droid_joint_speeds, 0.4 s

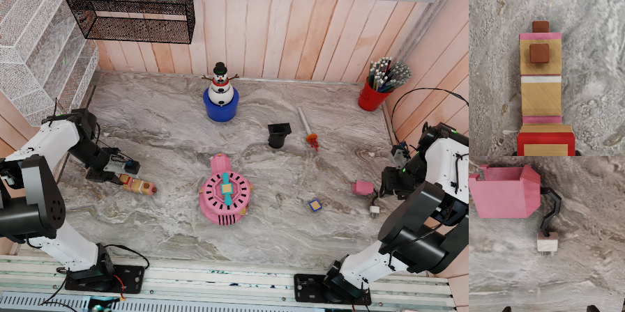R joints -33 96 77 -74 2 -27, 237 -466 115, -6 0 -100, -10 -99 0, 47. L joints 12 97 66 -66 19 114, 270 307 70, -5 -33 -94, -98 18 -1, 31. Camera -91 -30 853, 50 1 -86, 4 -100 2

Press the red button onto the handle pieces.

[0.00, 0.00, 0.00, 0.00, 0.00, 0.00, 0.48, 0.00, 0.03, 0.02, 0.02, -0.02, 0.00, 0.80]
